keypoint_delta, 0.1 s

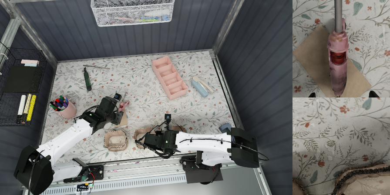R 84 854 246, 6 82 57, 100 -2 -8, 7. L -176 835 347, 20 84 51, 92 3 -40, 55. Camera 936, -2 88 47, 100 2 0

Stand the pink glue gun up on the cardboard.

R501502500509502495494501496 L500503501504500496496500500
